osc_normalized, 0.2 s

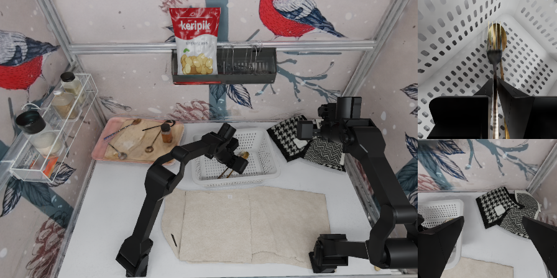R 356 -309 295, 76 -1 -65, -1 -100 0, 86. L 401 -38 27, 23 -42 -88, -66 -73 18, 4. Camera -199 71 899, 65 -1 -76, -2 -100 0

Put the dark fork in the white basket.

[0.000, 0.000, 0.000, 0.000, 0.000, 0.000, -1.00, -0.004, 0.010, 0.007, -0.002, 0.003, 0.003, 1.00]
